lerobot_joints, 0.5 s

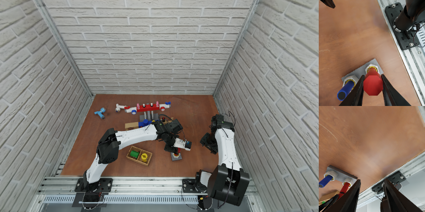R joints -15 69 57 -79 1 30, 172 -355 130, 0 0 -100, -71 -70 0, 50. L joints -64 126 108 -51 21 42, 171 -179 102, -17 -47 -87, -94 34 -1, 32. Camera -140 -73 889, 64 1 -77, 1 -100 0
{"right_j1.pos": -15.1, "right_j2.pos": 68.5, "right_j3.pos": 57.3, "right_j4.pos": -78.5, "right_j5.pos": 0.6, "right_j6.pos": 29.5, "right_grip.pos": 57, "left_j1.pos": -63.6, "left_j2.pos": 125.7, "left_j3.pos": 108.1, "left_j4.pos": -50.8, "left_j5.pos": 21.1, "left_j6.pos": 42.1, "left_grip.pos": 37}

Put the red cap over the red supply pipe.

{"right_j1.pos": -15.1, "right_j2.pos": 68.6, "right_j3.pos": 57.3, "right_j4.pos": -78.5, "right_j5.pos": 0.6, "right_j6.pos": 29.5, "right_grip.pos": 57, "left_j1.pos": -63.7, "left_j2.pos": 126.4, "left_j3.pos": 108.7, "left_j4.pos": -51.6, "left_j5.pos": 20.5, "left_j6.pos": 42.4, "left_grip.pos": 0}
